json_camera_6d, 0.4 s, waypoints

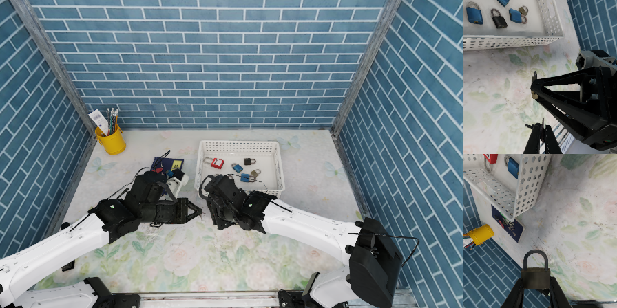R -60 165 780, -45 13 89, 27 96 -1, 29. L -101 169 738, 71 16 68, 70 -20 -68, 6. Camera 868, 1 -64 -77
{"right": {"position": [-0.060, 0.165, 0.780], "rotation": [0.852, -0.239, 0.465, 0.274, 0.962, -0.007], "gripper": 0.029}, "left": {"position": [-0.101, 0.169, 0.738], "rotation": [-0.028, -0.965, 0.259, 0.699, -0.204, -0.685], "gripper": 0.006}}

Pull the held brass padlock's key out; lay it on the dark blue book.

{"right": {"position": [-0.060, 0.167, 0.780], "rotation": [0.850, -0.245, 0.466, 0.280, 0.960, -0.008], "gripper": 0.000}, "left": {"position": [-0.105, 0.180, 0.740], "rotation": [-0.009, -0.959, 0.285, 0.714, -0.206, -0.669], "gripper": 0.000}}
